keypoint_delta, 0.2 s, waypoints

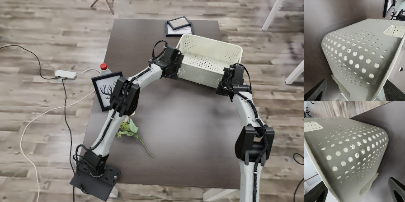R 372 812 667, 7 63 78, -23 77 -60, 92. L 144 809 767, 48 62 62, 23 -77 59, 91. Camera 929, -1 84 55, 100 1 0

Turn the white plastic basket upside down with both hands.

R508508502505502500501506491 L497512502497507503491509492
